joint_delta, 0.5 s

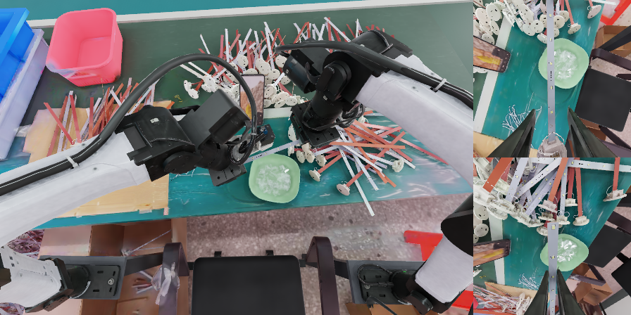R joints 37 121 117 -85 0 105, 330 -153 149, 1 2 -100, -93 -37 -2, 10. L joints -54 112 97 -50 7 14, 266 5 150, 18 -42 -89, -93 -36 -2, 44. Camera 96 2 610, 37 1 -93, 1 -100 -1

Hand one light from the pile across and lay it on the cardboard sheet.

R501500501500500500490 L497503485502483493501
